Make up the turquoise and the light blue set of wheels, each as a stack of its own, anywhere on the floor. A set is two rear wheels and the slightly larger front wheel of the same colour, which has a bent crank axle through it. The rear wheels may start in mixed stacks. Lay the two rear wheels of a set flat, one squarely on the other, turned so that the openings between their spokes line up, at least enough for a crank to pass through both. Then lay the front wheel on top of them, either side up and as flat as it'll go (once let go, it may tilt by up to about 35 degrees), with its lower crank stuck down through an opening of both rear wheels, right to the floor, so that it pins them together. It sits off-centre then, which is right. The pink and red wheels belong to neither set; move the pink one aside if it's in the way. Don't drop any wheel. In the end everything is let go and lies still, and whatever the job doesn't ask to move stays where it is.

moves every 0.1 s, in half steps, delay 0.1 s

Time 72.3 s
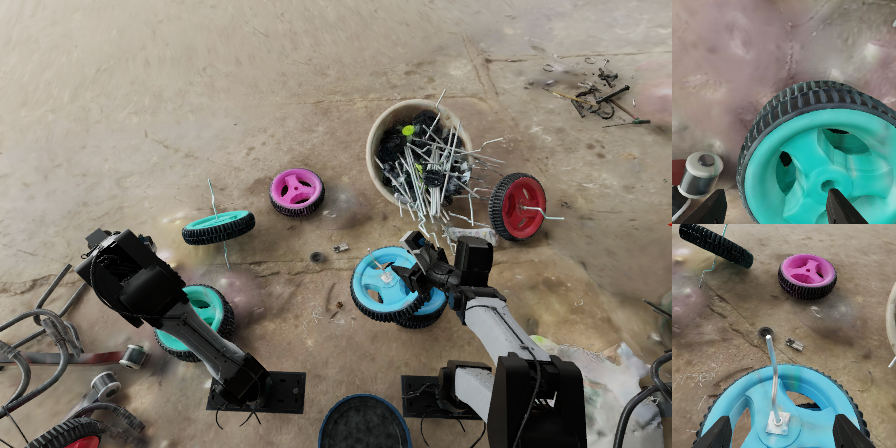C558 R536692352440552560567493574059 L381722347496599511597502523058

L514460565512492501496
L513460575514494503500
L512458593516494505500
L509464579516496503500
L511476577514494501500
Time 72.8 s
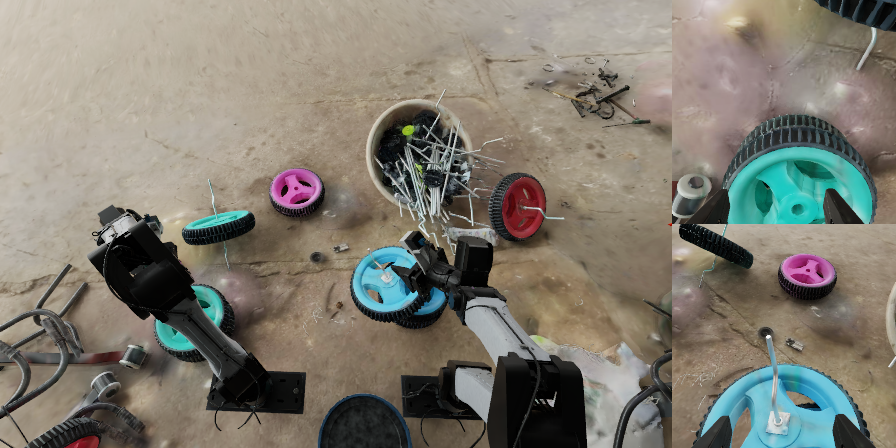C558 R536692352440552560567493574059 L385716360495598517597501524054

L513488577512494501500
L514490591514494501500
L515498577510496501500
L515502579510496501500
L510504583512494501500
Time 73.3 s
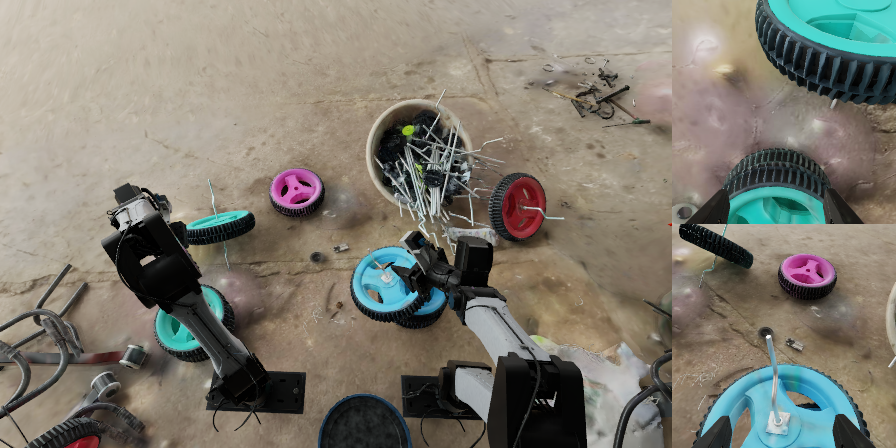C558 R536692352440552560567493574059 L389713373494597524597500524054

L509504597516494503500
L506504581514494503500
L508504583514496503494
L508504589514494503494
L509504603516496503500
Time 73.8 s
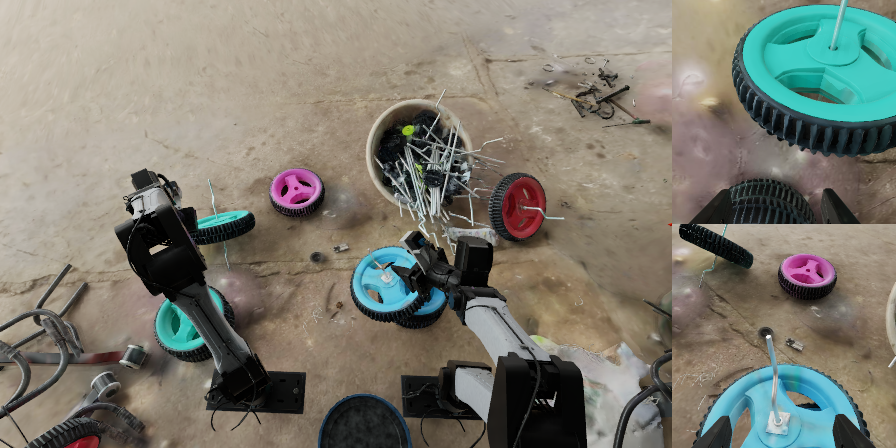C558 R536692352440552560567493574059 L392713387493595529597500524050

L508506583514496503500
L510510583514496503500
L508514585514494503500
L507516597516494505500
L506514583514496505500
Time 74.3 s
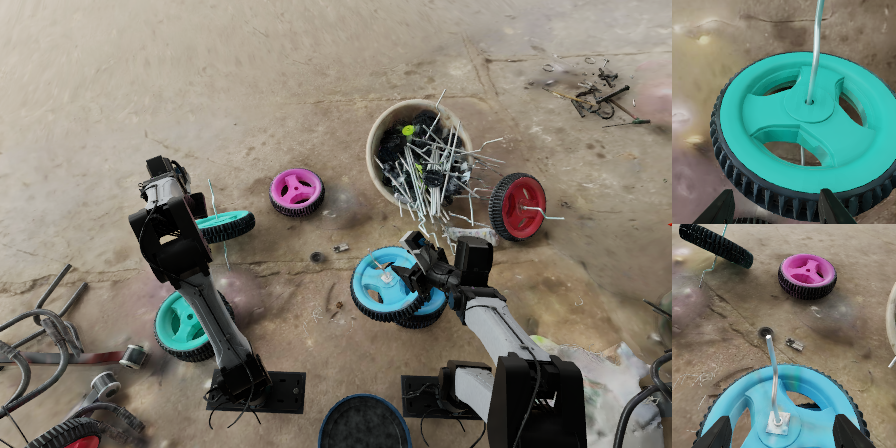C558 R536692352440552560567493574059 L396715401492593535597499524049

L507516571512496505500
L500514562512494505500
L496516560512494505500
L494516554510494507500
L497514548510496507500
